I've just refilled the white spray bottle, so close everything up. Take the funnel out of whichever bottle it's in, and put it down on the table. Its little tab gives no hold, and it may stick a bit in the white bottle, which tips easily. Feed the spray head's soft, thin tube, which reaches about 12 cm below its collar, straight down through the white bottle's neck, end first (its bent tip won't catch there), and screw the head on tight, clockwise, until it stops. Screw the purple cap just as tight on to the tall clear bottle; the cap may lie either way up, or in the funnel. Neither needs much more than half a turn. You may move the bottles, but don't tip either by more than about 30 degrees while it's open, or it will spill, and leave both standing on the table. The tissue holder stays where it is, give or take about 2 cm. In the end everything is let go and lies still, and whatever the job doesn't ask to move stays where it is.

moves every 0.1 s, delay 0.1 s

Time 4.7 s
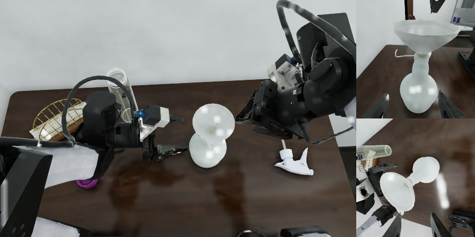C565 R528621306452587512584549477037 L500645312598517511511500401066

L518500502499507495500
L526500503497511493500
R497503501 L531502501495514492500
R495507501 L532505498493516492500
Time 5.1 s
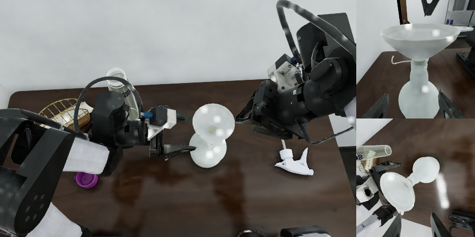C565 R528621307452587513584550477037 L507646312600509501500506400066

R490515502 L526508494492514495500
R486522502 L519508493491511497500
R486523501 L511503497493507499493
R489521500497502499500 L506501501494503500493
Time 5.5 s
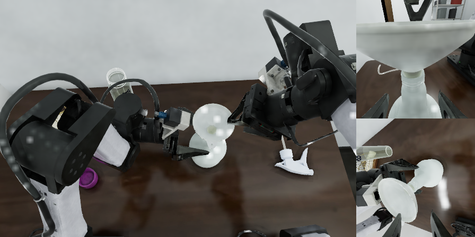C565 R524627308451586513583551479037 L514649309599503486486502401063

R494513500498502498493 L503498503496501500486
R498508500499502498493 L503499504497500500486
R501504501500502498486 L503499504498500500486
R502503501500501497486 L503499505499500500486
